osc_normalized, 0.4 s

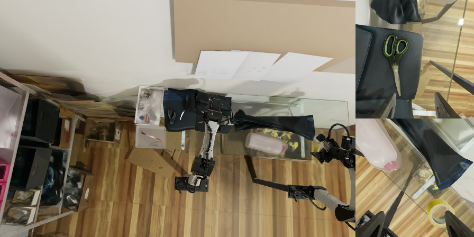R 256 -315 223, 27 25 -93, 71 -71 2, 83. L 355 236 166, -2 -31 -95, -99 -11 6, 53. Camera 124 442 1499, 19 2 -98, 7 -100 0

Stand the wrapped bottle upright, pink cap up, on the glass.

[-0.013, 0.147, -0.164, -0.026, 0.040, 0.355, -0.75, 0.000, 0.000, 0.000, 0.000, 0.000, 0.000, -0.14]
